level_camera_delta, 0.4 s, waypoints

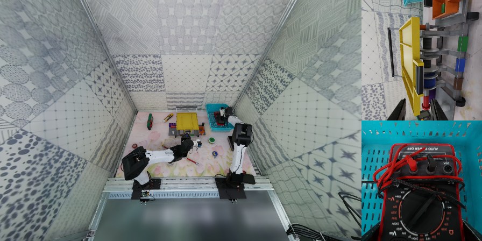R 428 845 718, -3 78 63, 100 1 4, 84. L 52 715 422, 19 34 92, 0 94 -34, 31. Camera 887, 0 77 63, 100 0 0

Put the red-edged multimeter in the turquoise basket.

R499497500501500500459 L500500500500500500499
